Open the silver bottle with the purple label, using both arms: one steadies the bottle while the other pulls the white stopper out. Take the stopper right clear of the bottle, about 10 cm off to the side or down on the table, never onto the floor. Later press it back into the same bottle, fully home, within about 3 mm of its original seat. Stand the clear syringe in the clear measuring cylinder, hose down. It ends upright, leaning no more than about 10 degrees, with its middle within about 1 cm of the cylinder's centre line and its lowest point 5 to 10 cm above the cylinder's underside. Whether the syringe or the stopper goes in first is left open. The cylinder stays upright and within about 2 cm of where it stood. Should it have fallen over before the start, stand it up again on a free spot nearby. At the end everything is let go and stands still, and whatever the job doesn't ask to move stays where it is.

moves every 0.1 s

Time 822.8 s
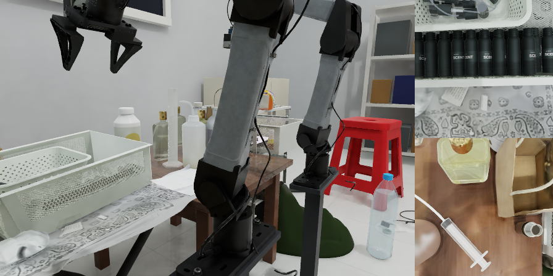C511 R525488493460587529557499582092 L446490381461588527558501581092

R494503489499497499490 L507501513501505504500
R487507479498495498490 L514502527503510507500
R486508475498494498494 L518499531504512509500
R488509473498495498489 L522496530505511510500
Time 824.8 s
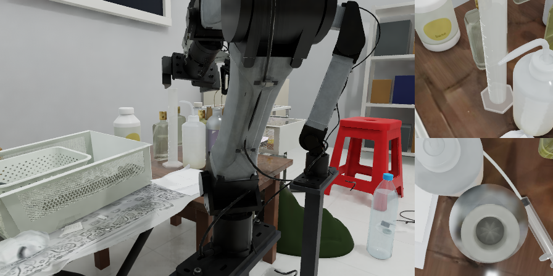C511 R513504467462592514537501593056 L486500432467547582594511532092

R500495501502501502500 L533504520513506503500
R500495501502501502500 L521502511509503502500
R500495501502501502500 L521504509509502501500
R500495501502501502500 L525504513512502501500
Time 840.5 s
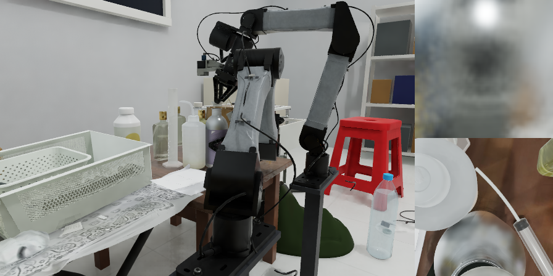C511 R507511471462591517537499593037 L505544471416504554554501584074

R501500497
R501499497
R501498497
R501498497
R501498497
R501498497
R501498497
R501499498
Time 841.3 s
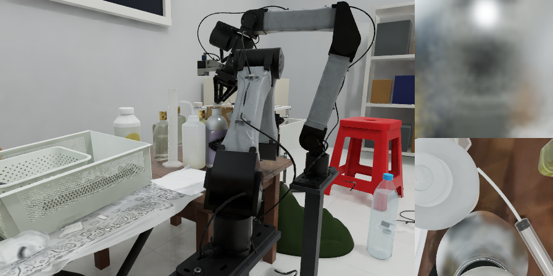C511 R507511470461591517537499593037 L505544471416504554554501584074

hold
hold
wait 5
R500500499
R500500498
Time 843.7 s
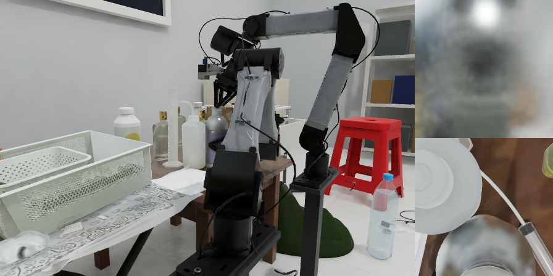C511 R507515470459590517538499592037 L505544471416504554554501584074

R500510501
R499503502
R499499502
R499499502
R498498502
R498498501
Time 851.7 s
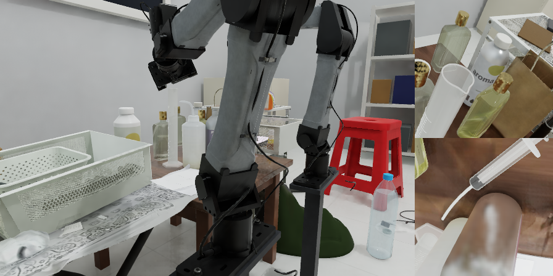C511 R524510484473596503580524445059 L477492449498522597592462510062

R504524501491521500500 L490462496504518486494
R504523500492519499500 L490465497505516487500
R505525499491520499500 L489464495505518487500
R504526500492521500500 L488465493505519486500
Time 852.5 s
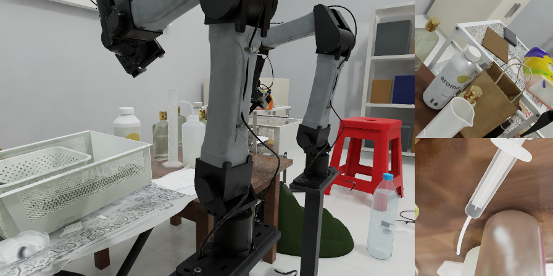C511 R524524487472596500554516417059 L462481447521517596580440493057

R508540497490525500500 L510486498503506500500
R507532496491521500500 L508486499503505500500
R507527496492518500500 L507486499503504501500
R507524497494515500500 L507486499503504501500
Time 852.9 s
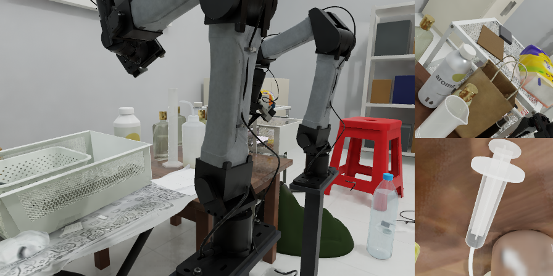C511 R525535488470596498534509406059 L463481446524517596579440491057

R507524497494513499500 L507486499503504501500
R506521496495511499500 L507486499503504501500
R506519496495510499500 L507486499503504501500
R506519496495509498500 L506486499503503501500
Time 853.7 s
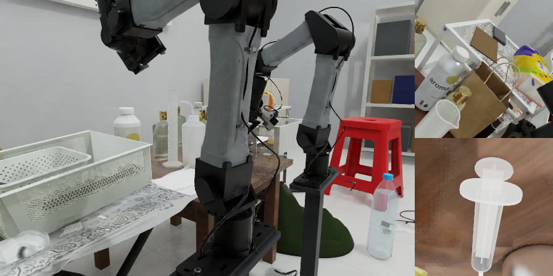C511 R526541488469595498522505402059 L464479446525515595580441488057

R504507497499503499500 L503495499
R504507497499503499500 L503495499
R504507497498502499500 L503495499
R505508496498502499500 L503495499
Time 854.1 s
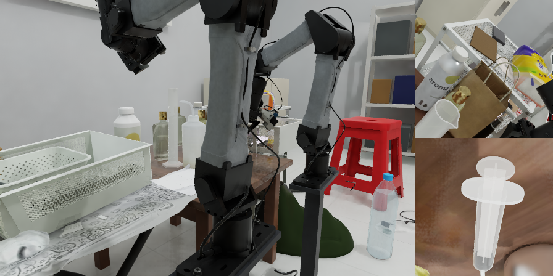C511 R526541489469595498521505402059 L464479446526515595580441488057

R505508496 L503495499
R505508496 L502495499
R505508496 L502496499
R505508496 L502497500
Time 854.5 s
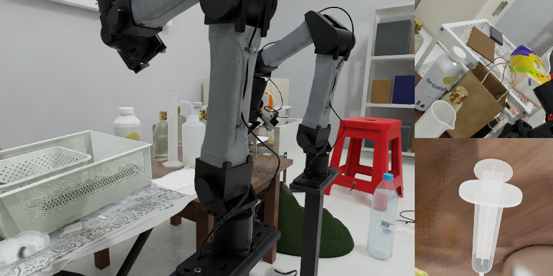C511 R526542488469595498521504402059 L464478446526515595579440487057

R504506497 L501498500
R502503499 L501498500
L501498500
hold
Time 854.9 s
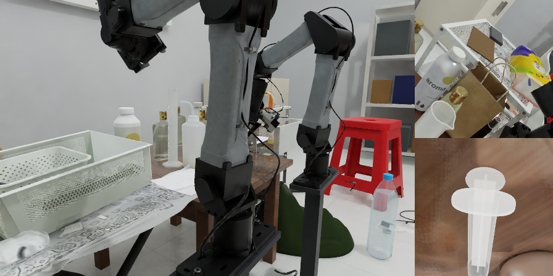C511 R527543488470595497520503402059 L464478446526515595579440487057

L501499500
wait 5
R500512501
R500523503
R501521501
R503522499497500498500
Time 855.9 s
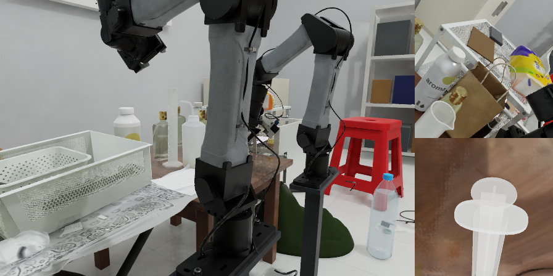C511 R527547489468595499519505402059 L464478446526515595579440487057

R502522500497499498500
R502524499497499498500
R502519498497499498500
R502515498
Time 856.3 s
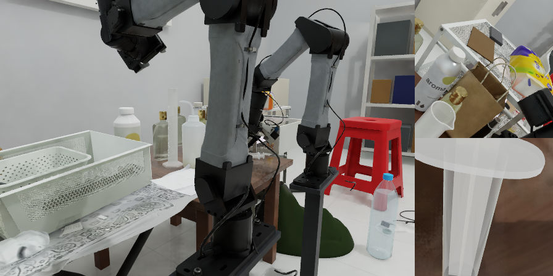C511 R527554489469595498518503402059 L464478446526515595579440487057

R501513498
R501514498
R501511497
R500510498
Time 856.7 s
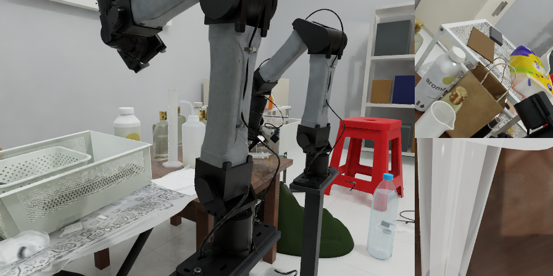C511 R527557490469595498518503402059 L464478446526515595579440487057

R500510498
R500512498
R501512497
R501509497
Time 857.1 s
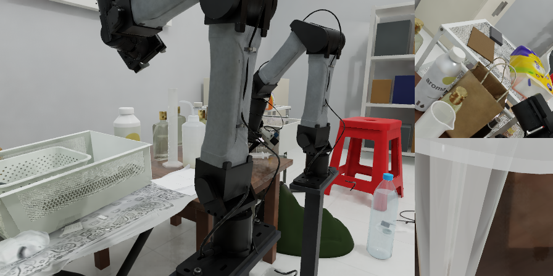C511 R527559490469595498518503402059 L464478446526515595579440487057

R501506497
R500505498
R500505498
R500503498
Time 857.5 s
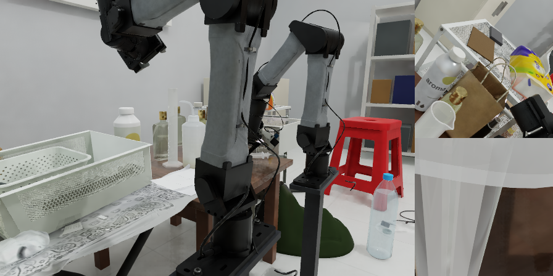C511 R527560489470595497518503402059 L464478446526515595579440487057

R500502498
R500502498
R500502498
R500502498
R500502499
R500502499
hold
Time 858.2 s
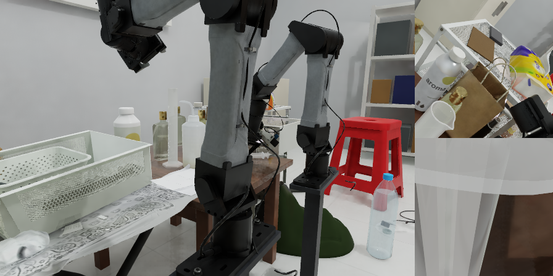C511 R527560489470595496518502402059 L464478446526515595579440487057

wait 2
R500501502500501500500
R501502504500502500500
R501502504500502500495
R501501503500502500495
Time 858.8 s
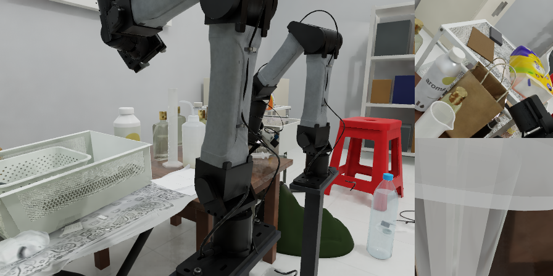C511 R528561490470595496518502402058 L465477446526515595579440487057

R500500502500502500492
R500500502500502500492
R500500502500502500492
R500500502500501500492
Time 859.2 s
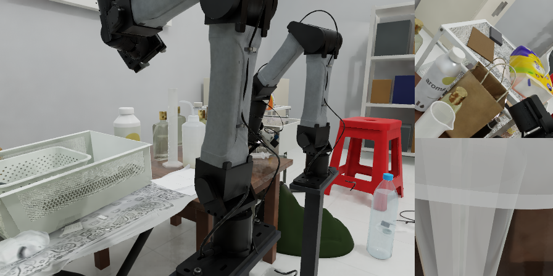C511 R527561490470595497518502402046 L465477446526515595579440487057

R501500501500501500492
R500500501500502500492
R500499501500501500492
R500499502500501500492
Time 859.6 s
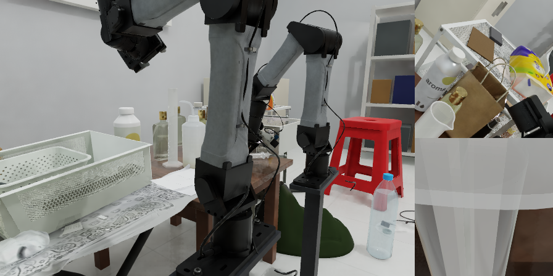C511 R528561490470595497518502402033 L464477446526515595579440487057

R500499502500502500492
R500499502500502500492
R500499502500501500492
R500499502500501500492
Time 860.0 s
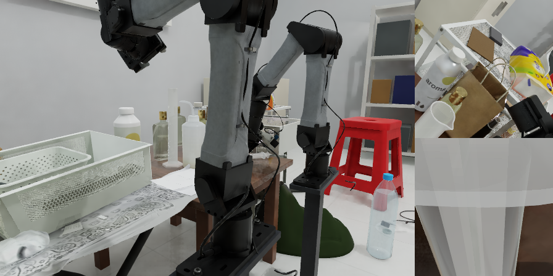C511 R528561490470595496518502402022 L465477446526515595579440487057

R500499502500502500492
R500499502500501500492
R500499502500501500492
R500499502500502500495
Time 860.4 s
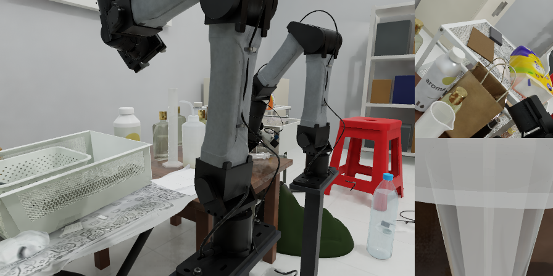C511 R527561490470595496518502402019 L465477446526515595579440487057

R500499502500501500495
R500499502500501500506
R500499502
hold
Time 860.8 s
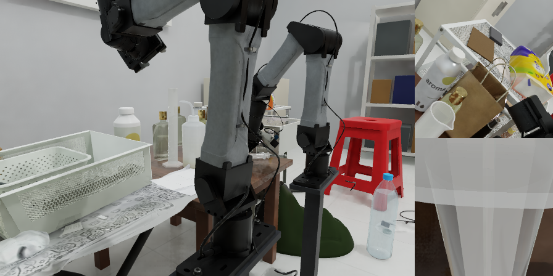C511 R527561490470595496518502402019 L465477446526515595579440487057

hold
R500499502
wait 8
R500490502
R501480503502499501500
R514481501503500499500
R526484499505501497500
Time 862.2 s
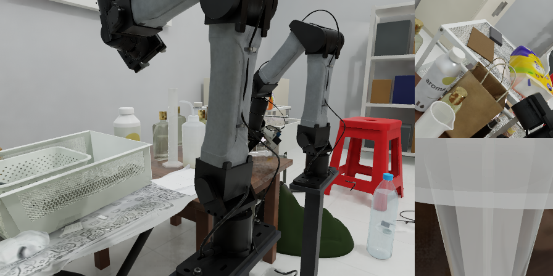C511 R530558490471596495515499401019 L465477446526515595579440487057

R526489499505500497500
R528493495506497495500
R531495490506494494500
R531495485506491493500
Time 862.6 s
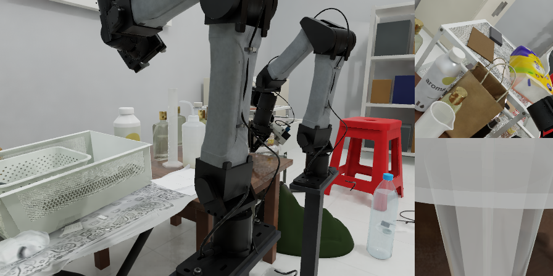C511 R538554489474597499514502401019 L465477446526515595579440487057

R528497484506489493500
R520501479503486495500
R514504475501485496500
R504505473500485498500
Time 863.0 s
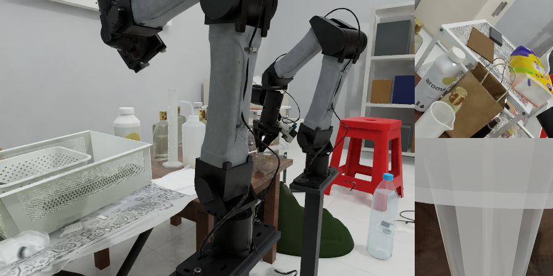C511 R543554483478597497525503403019 L465477446526515595579440487057

R497505473499485500500
R488506473498486502500
R482506472497487504500
R477507471497488505500
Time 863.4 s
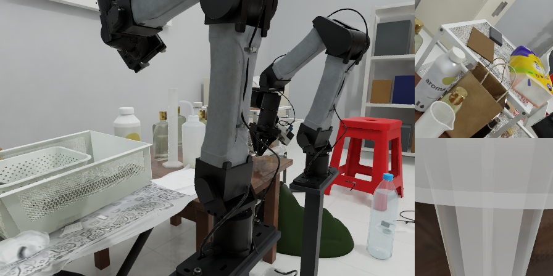C511 R539555476478597492538502408019 L465477446526515595579440487057

R473508472497489505500
R472509472497490505500
R472511471496491504500
R484514477496495502500
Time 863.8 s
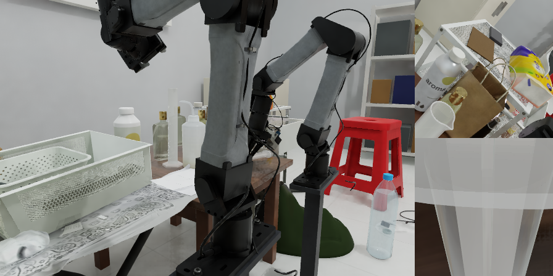C511 R529557469473595489550504413019 L465477446526515595579440487057

R495515485496499500500
R503514490
R503512492
R503508493499499499540
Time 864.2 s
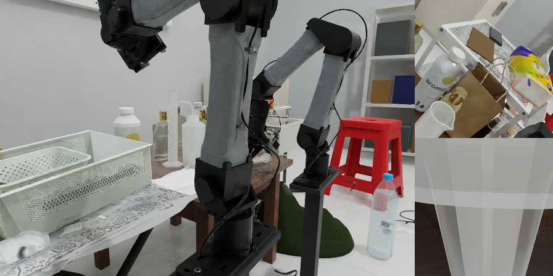C511 R528560468473595487549502413028 L465477446526515595579440487057

R503506493499499499540
R503505493500499499525
R503505493500499499505
R503505494
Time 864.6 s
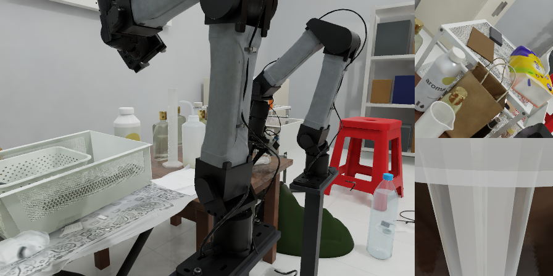C511 R528560467473595486549502413062 L465477446526515595579440487057

R503504494
R503504494
R502504494
R507495499
R511487504501498500500
R521484512502498499500
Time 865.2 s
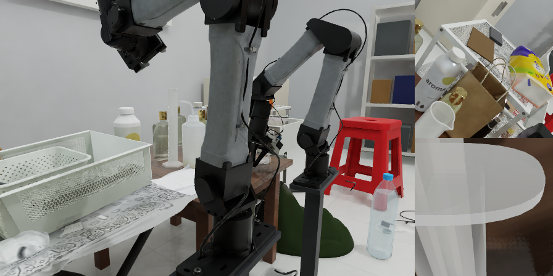C511 R532560467476596484547497412062 L465477446526515595579440487057

R522481522505497500500
R519485520506495500500
R518492517506493500500
R519497516505493499500
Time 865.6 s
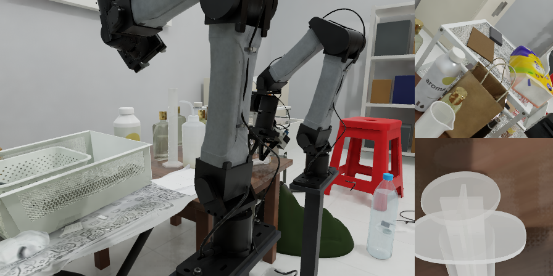C511 R539557472477596484546497411062 L465477446526515595579440487057

R519499515505494498500
R516499513505494498500
R512503508504494498500
R510505505503495498500
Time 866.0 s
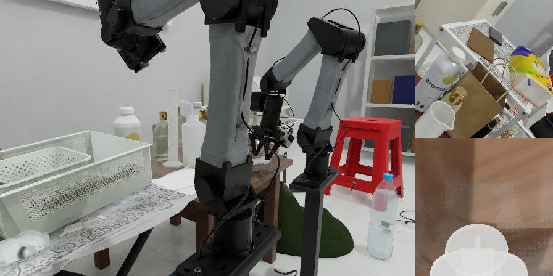C511 R543557475478597486548498412062 L465477446526515595579440487057

R509506503502496497500
R510508501501496497500
R508507500501497497500
R506508499502497498500
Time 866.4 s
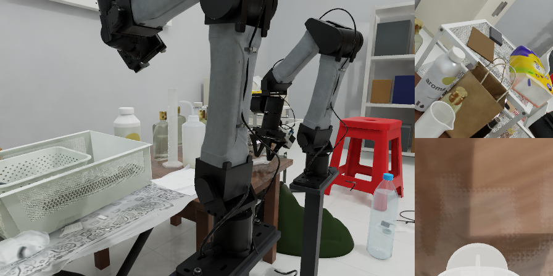C511 R544558476479597485548497413062 L465477446526515595579440487057

R505510499502497498500
R505509497
R505507496500498498500
R504505496
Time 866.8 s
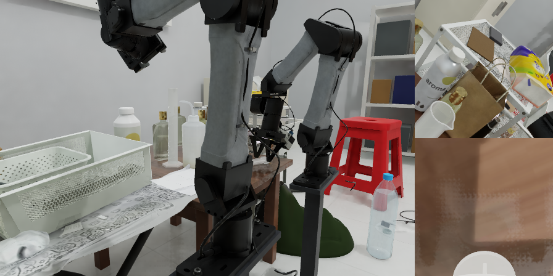C511 R544559477479597486549498413062 L465477446526515595579440487057

R504505496
R504505496
R504505496
R504505496
R504503497
R503501499
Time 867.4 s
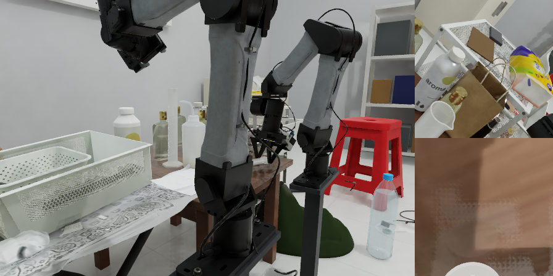C511 R545560476480597485549497413062 L465477446526515595579440487057

hold
hold
hold
R501499505
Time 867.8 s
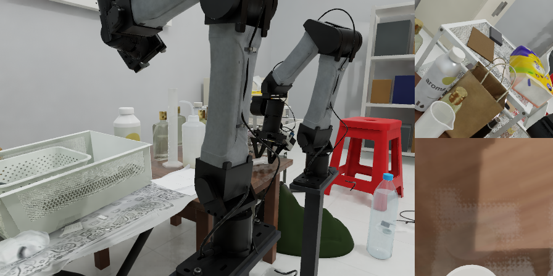C511 R545561476481597485550497413062 L465477446526515595579440487057

R501498509
R501497512
R500497514
R498495514
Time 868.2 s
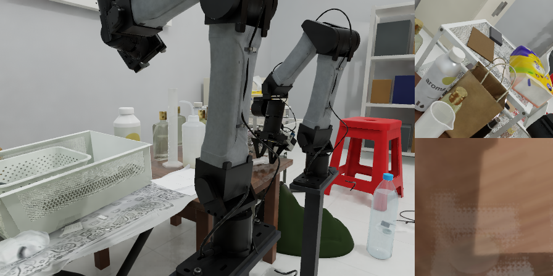C511 R547561477482597485550496413062 L465477446526515595579440487057

R497495511
R496497507
R496497503
R495497500
R496497501
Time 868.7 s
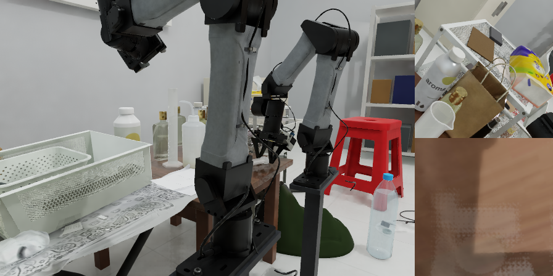C511 R546561477482597485551496414062 L465477446526515595579440487057

R496497501
R497498502
R497498502
R498498502
R498498501
R498498501
R498498501
R498498501
R498498501
R498498501
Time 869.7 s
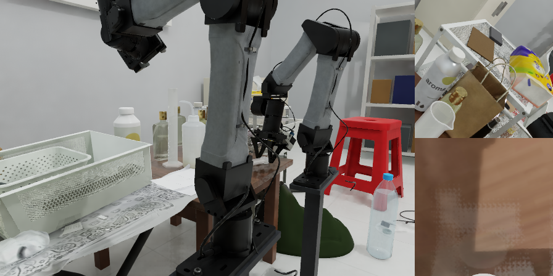C511 R546561477481597486550497414062 L465477446526515595579440487057

R498499501
R498499501
hold
hold
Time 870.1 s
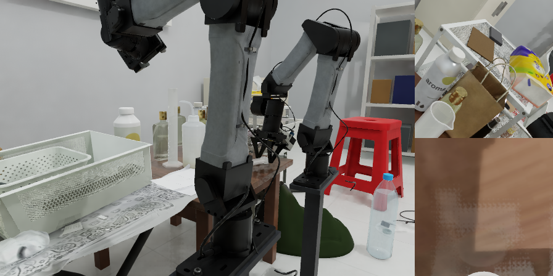C511 R546561477481597486550497413062 L465477446526515595579440487057

R499499502
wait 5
R499499501500500501495
R499499501500500501495
R499499501500500501492
R499499501500500501492
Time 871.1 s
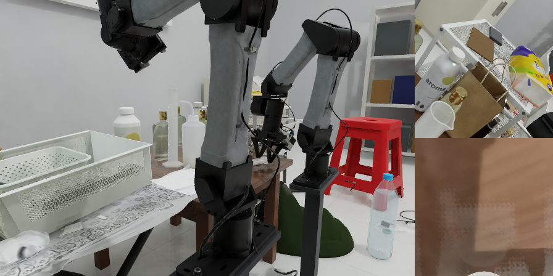C511 R546561477481597486550497413054 L465477446526515595579440487057

R499499501500500501492
R499499501500500501492
R499499501500500501492
R499499501500500501492
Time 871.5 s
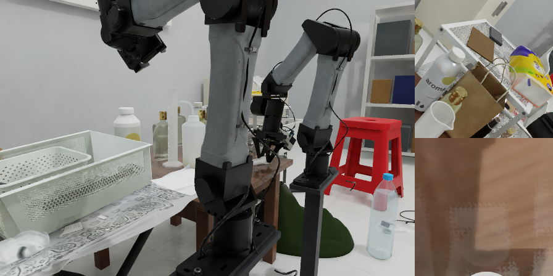C511 R546561477481597486550497413043 L465477446526515595579440487057

R498499501500500501492
R499499501500500501492
R499499501500500501495
R499499501500500501495
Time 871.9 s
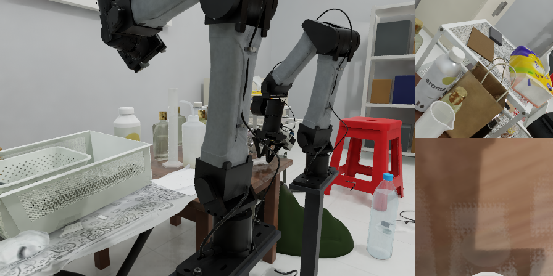C511 R546561477481597486550497413041 L465477446526515595579440487057

R497484501501500501506
R496469501
R495458497509495503500
R494457493516489505500
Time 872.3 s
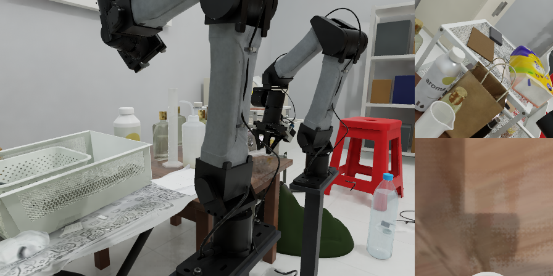C511 R545551476479597490552502415041 L465477446526515595579440487057

R496459488519486505500
R498461490519485504500
R498462494519485504500
R498462495520484503500
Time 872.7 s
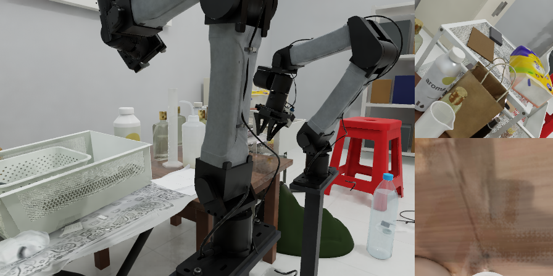C511 R543538472472596506563523426041 L465477446526515595579440487057

R498462497520483503500
R498461498520483503500
R498461500520483502500
R497461500520483502500
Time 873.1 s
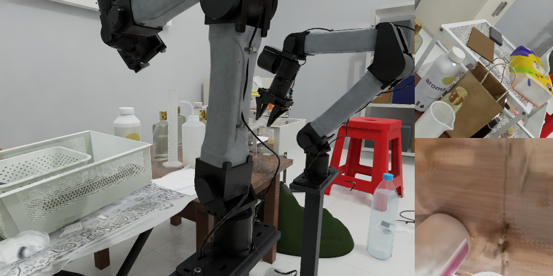C511 R542526470463591519572541445041 L465477446526515595579440487057

R497460501520483501500
R497460502520482501500
R495459503521482501500
R494459503521482500500
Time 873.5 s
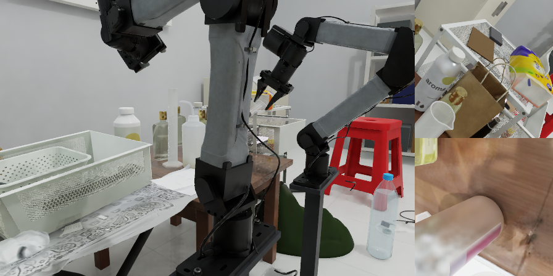C511 R539512470453583530577555469041 L465477446526515595579440487057

R492459503521482499500
R491458505521482499500
R489458506521482499500
R486458506521482499500
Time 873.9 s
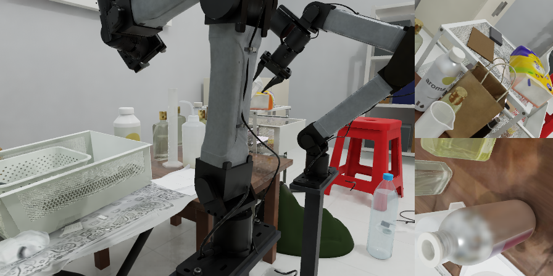C511 R536499470445575537578562492041 L465477446526515595579440487057

R482457506521482499500
R480456506522482500500
R478456506522482499500
R477457506522483499500
